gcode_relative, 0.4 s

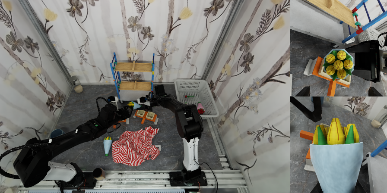R 411 -21 138, 0 93 -36, 93 13 33, 33. L 342 41 193, 74 -50 -44, -13 -76 64, 74. Camera -123 -67 891, 63 0 -77, -1 -100 0

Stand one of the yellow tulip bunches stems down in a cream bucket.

T1 G91 G1 X-0.2 Y0.1 Z0.7 A0.2 B-0.1 C0.3 S23.2
T2 G91 G1 X33.6 Y-18.6 Z-15.9 A1.8 B-1.0 C1.6 S74.3
